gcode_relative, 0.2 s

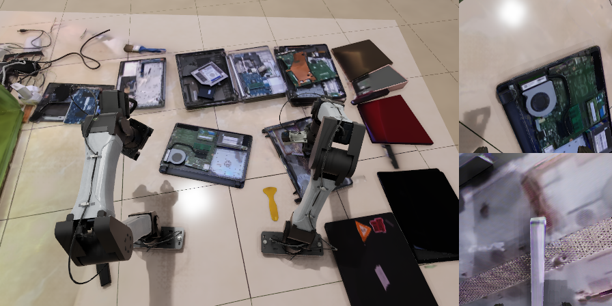R 343 -313 37, -5 0 -100, 99 -13 -5, 37. L 250 266 208, 40 3 -91, 83 -43 35, 59. Camera -163 -34 882, 50 2 -87, 5 -100 0

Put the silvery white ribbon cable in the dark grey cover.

T1 G91 G1 X-6.3 Y-2.2 Z32.5 A-0.2 B-0.2 C0.0 S49.5
T2 G91 G1 X0.0 Y0.0 Z0.0 A0.0 B0.0 C0.0 S59.6
